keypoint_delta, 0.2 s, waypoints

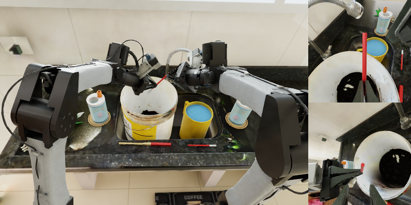R 82 433 554, -63 50 59, 68 72 11, 34. L 17 484 574, 79 52 33, 36 4 -93, 5. Camera 702, 3 71 70, 100 -4 0

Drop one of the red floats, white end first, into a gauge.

R496500508497497499503503501 L502497501498498507502498497
